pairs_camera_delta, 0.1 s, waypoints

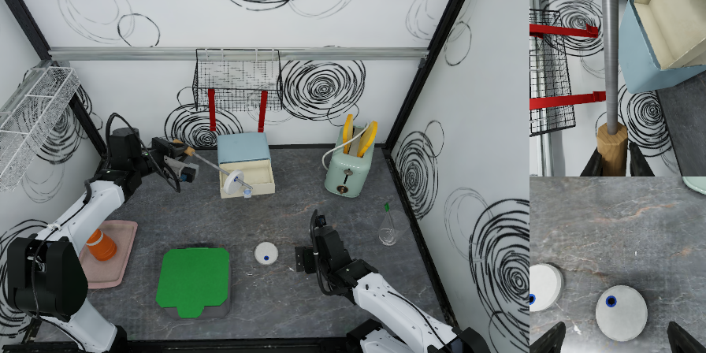R 141 215 881, -15 -2 99, 98 -10 15, 89. L -231 -77 872, 57 -35 74, -22 81 55, 22. Camera 895, 1 -63 -77

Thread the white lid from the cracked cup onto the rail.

R: position x=+5 y=+12 z=+3 rotation rx=-0.8 ry=+0.9 rz=-2.0 grip=+1 | L: position x=+0 y=+1 z=+0 rotation rx=+0.0 ry=-0.2 rz=-0.1 grip=-22
